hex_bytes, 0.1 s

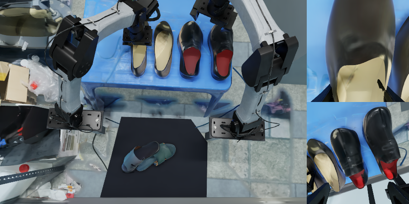R 192 782 432, -1 100 -1, 90 0 -43, 92. L -57 931 424, 4 100 -1, 100 -4 -6, 63. Camera 1455, 0 98 20, 100 0 0

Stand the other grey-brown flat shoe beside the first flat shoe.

80080080080080080001D7FD7FD80F800800800C12
